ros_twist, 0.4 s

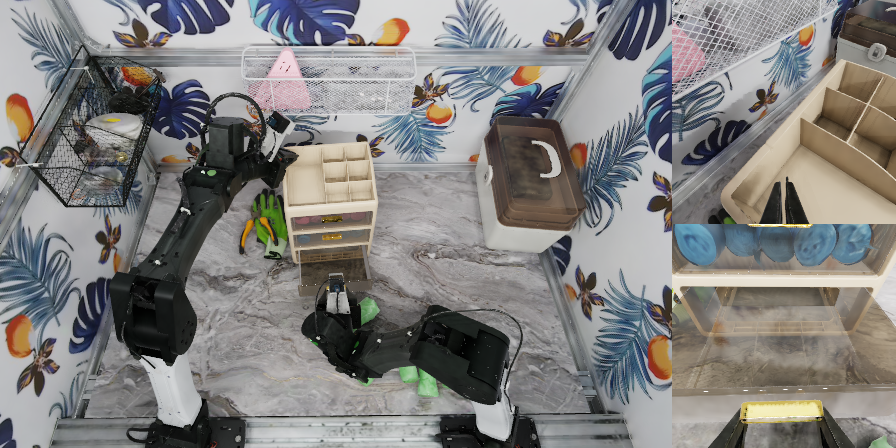R 309 13 55, 92 4 -39, 6 -100 2, 47. L 530 113 295, 63 -64 -44, -73 -69 -4, 5. Camera -86 26 944, 56 -1 -83, -1 -100 1

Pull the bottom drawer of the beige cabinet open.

right_twist: {linear: {x: -0.032, y: -0.003, z: 0.001}, angular: {x: 0.00, y: -0.01, z: 0.01}}
right_gripper: {position: 0.042}
left_twist: {linear: {x: -0.001, y: 0.000, z: 0.000}, angular: {x: 0.00, y: 0.00, z: 0.00}}
left_gripper: {position: 0.005}
